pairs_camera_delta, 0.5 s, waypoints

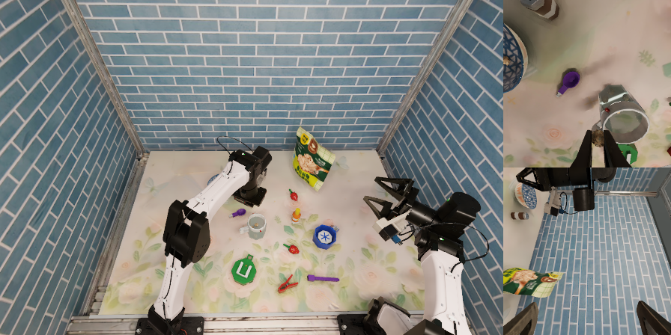R 334 64 705, -79 -47 40, -2 -62 -78, 91. L -6 129 907, 3 58 81, 90 34 -28, 13. Camera 916, 1 -63 -77

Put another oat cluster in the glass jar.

R: position x=+0 y=+0 z=+0 rotation rx=+0.1 ry=-0.1 rz=+0.0 | L: position x=+28 y=+28 z=-27 rotation rx=+2.6 ry=+1.4 rz=-3.2 grip=-2
